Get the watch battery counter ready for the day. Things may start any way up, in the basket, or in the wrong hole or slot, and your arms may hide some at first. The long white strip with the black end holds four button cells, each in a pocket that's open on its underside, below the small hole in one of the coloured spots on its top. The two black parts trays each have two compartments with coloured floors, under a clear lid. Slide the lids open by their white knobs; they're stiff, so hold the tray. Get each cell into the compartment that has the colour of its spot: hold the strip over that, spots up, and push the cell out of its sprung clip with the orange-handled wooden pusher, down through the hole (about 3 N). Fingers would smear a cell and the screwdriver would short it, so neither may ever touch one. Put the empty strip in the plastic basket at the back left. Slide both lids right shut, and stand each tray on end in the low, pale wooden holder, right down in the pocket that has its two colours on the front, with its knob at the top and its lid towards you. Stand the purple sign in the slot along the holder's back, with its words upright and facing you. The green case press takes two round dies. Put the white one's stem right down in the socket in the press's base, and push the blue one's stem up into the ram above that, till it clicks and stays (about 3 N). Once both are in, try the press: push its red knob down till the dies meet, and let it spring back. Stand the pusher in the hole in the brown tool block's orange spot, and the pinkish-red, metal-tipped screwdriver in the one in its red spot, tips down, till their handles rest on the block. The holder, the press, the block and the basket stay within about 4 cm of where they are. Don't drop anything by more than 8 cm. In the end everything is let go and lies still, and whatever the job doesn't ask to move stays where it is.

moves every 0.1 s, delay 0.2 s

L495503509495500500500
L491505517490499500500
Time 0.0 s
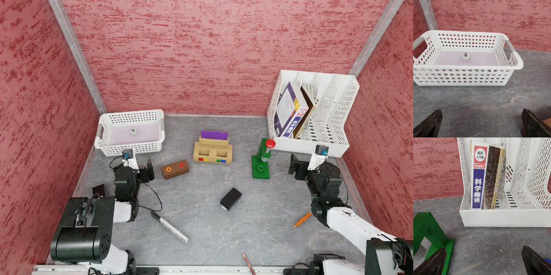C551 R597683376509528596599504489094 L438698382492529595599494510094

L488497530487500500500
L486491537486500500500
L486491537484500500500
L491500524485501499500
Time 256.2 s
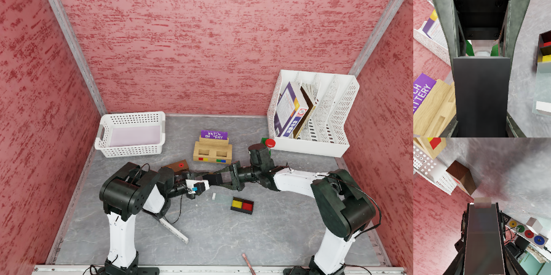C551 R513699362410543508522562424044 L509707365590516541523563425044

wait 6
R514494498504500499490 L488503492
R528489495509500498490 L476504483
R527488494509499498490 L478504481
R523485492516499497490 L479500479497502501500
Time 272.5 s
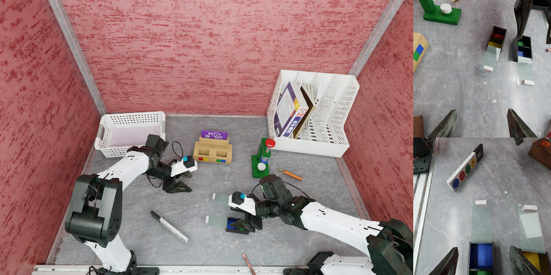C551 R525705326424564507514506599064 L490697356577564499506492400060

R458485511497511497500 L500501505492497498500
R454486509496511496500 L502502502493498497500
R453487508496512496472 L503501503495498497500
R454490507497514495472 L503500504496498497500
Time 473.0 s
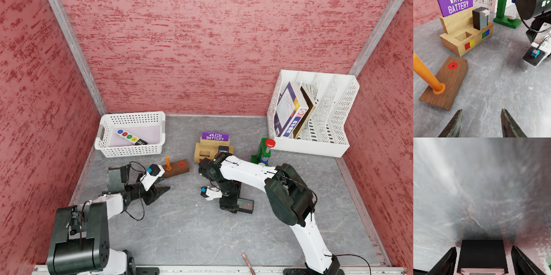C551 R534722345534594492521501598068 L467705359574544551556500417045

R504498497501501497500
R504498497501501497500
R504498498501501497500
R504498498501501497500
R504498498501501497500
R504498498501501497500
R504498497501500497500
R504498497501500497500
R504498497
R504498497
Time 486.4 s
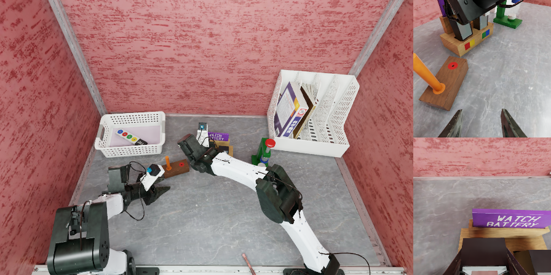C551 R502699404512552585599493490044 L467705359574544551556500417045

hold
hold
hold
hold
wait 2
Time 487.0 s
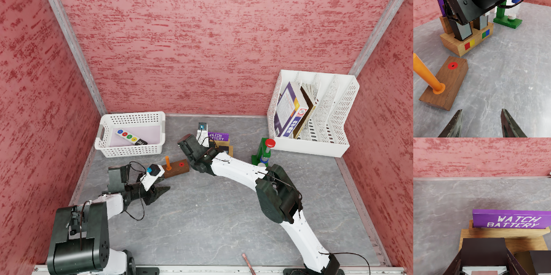C551 R502699404512551585599494489044 L467705359574544551556500417045

R500499502
R500500503
R500501504502500500490
R500502504
R500504502503500501490
R500506500504500501490
R500508498506500501490
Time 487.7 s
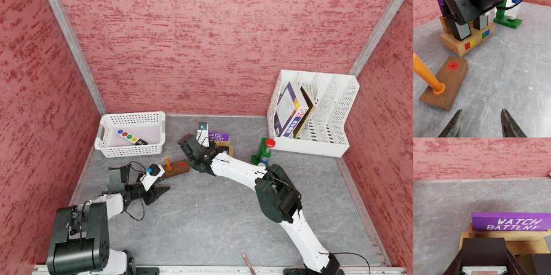C551 R502699405513550586599495488044 L467705359574544551556500417045

R500505498507499502490
R500500500500500500490
R500500500500500500490
hold
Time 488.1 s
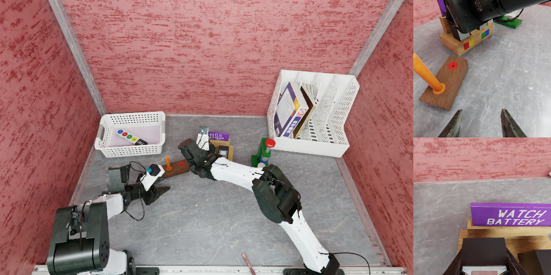C551 R503702405513545588599496487044 L467705359574544551556500417045

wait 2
R501500499501500501490
R501501498502500501490
R501502497503500502490
R501502497504499502490
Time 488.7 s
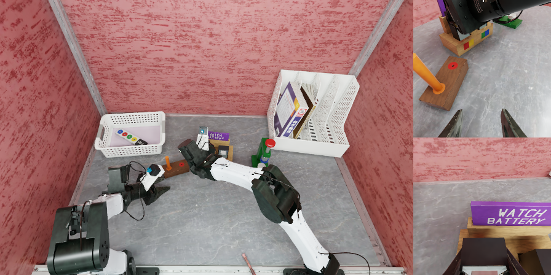C551 R503703405514545588599496487044 L467705359574544551556500417045

R501502496504499502490
R500500496504498501490
R500499496503498501490
R499498495502498501490
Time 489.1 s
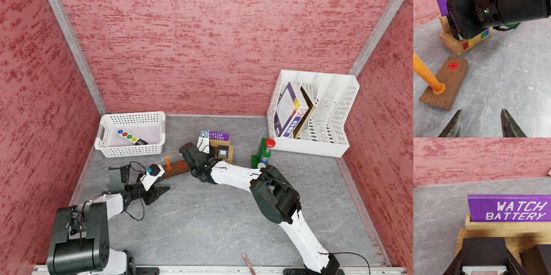C551 R503705405514541590599499486044 L467705359574544551556500417045

R499498496
R499499496502499500490
R499501495
R499503495
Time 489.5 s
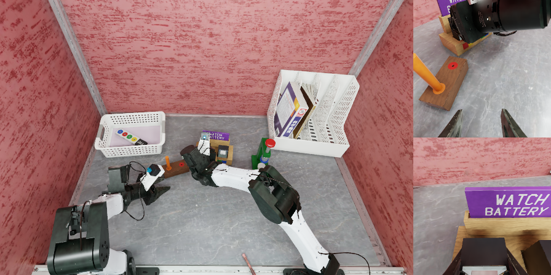C551 R503707405513539591599501486044 L467705359574544551556500417045

R499502496
R499502496
R499503496
R499503496
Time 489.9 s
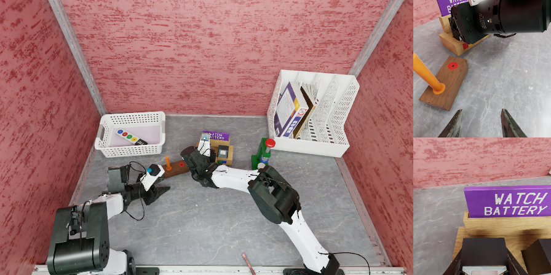C551 R503707405513538592599502485044 L467705359574544551556500417045

R499502496
R499503496
R499503496
R499503496
R499503496
R499502496
R499502496
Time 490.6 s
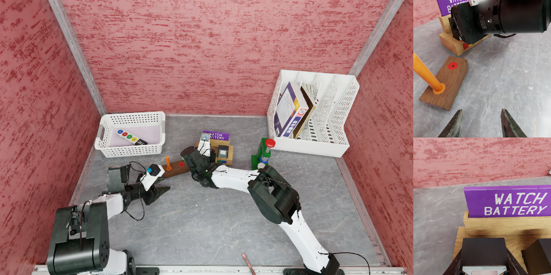C551 R503707405513537592599502485044 L467705359574544551556500417045

R499502496
R499503496
R499503497
R500502497
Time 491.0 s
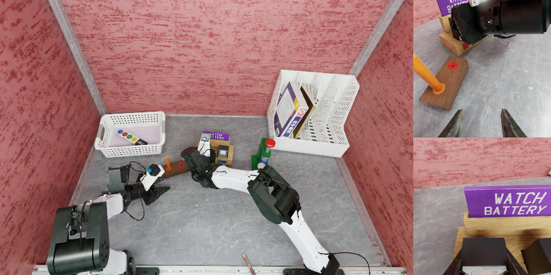C551 R503707404513537592599502486044 L467705359574544551556500417045

R500502497
R499502497
R499503497
R500503497
R500502497
R500502497
R499502497
R499502497
R499502497
R499502497
R500502497499498499520
R500502497499498499520
R500502498499499499518
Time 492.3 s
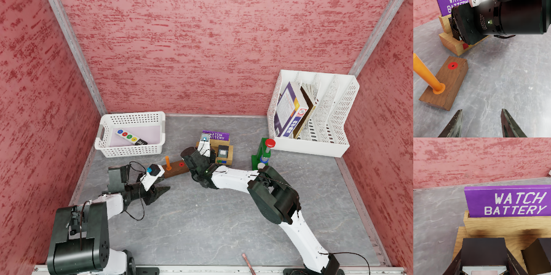C551 R503707404513537592599502486044 L467705359574544551556500417045

R497495500
R495492502
R496492502
R496486488
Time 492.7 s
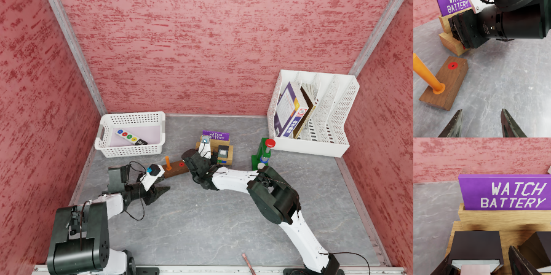C551 R505709403514538591599499486062 L467705359574544551556500417045

R497480475
R495476462500499502500
R493470457501499503500
R496475457496498503500
R501485457490496502500
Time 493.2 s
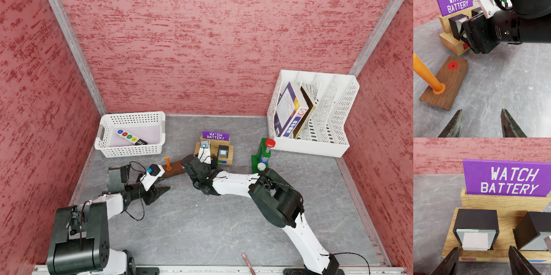C551 R504710395512541591599496489062 L467705359574544551556500417045

R504490468489497501500
R506495467485495501500
R507498462482493500500
R506499466484494500500
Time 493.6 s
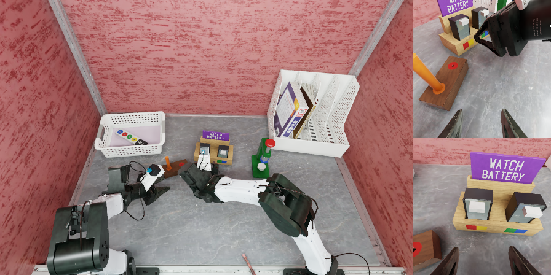C551 R504706383509548587600493493062 L467705359574544551556500417045

R506497464484494501500
R509498461483494501500
R511500462483495500500
R511498459482495500500
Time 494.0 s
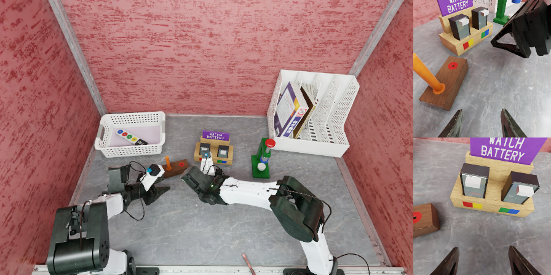C551 R507708373506561579599489501062 L467705359574544551556500417045

R511498457481495500500
R512499458482495500500
R514499456482495500474
R515499454481495500474
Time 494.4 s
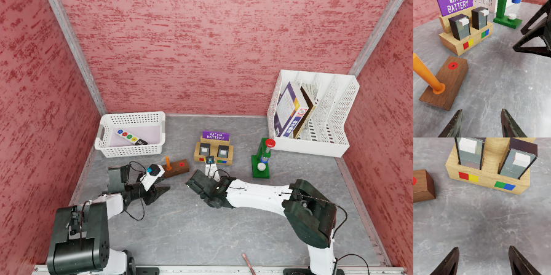C551 R511709362504573568599487508062 L467705359574544551556500417045

R514499456482495500486
R514498455481495500500
R515498453481495499500
R516499454481496499500
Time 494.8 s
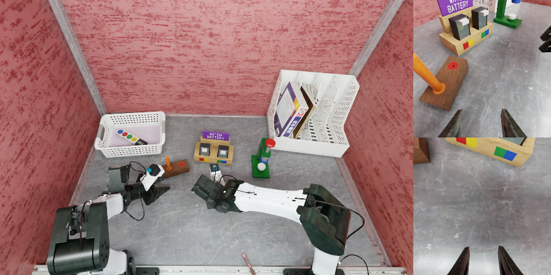C551 R516709350502584554598487516037 L467705359574544551556500417045

R517499452481496498500
R518499451481496498500
R518499450481496498500
R519499449480496497500
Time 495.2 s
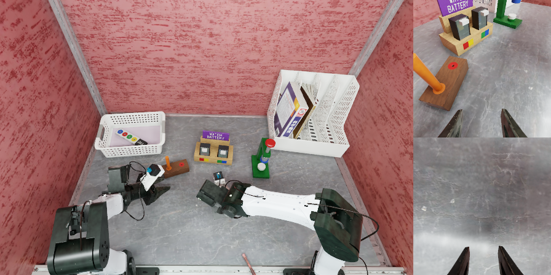C551 R521710337502592540596488523037 L467705359574544551556500417045

R519499449480497497500
R520499448480497496500
R522499447480497496500
R522498447480497496500
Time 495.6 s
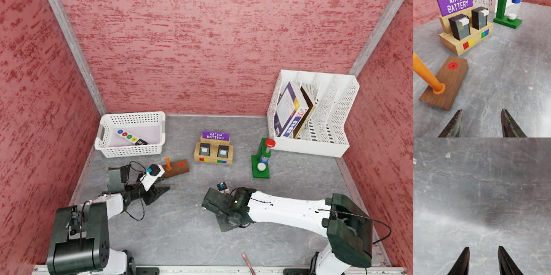C551 R526711324504597524595489531037 L467705359574544551556500417045

R523498447480498496500
R517497460485499497500
R517497460485500497500
R516496459484500498500
